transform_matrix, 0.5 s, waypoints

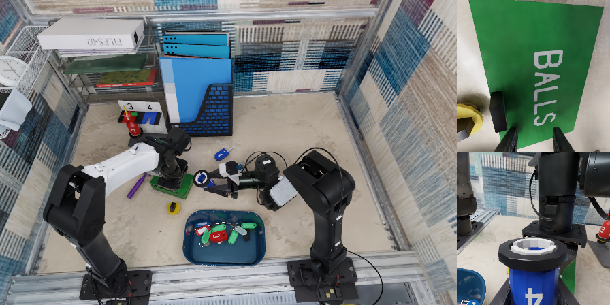R 253 24 137, 0 100 0, 99 0 12, 40. L 302 129 62, 15 -7 -99, 91 -38 16, 35. Camera -148 -19 889, 56 -3 -83, -6 -100 0
right matrix: -0.116 0.993 0.003 0.253 0.001 -0.003 1.000 0.024 0.993 0.116 -0.001 0.137; gripper: 0.040
left matrix: 0.383 0.912 0.146 0.302 0.924 -0.376 -0.071 0.129 -0.010 0.162 -0.987 0.062; gripper: 0.035

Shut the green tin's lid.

right matrix: -0.117 0.993 0.003 0.253 0.001 -0.003 1.000 0.024 0.993 0.117 -0.001 0.136; gripper: 0.000
left matrix: 0.384 0.905 0.186 0.302 0.923 -0.375 -0.079 0.128 -0.002 0.202 -0.979 0.043; gripper: 0.036
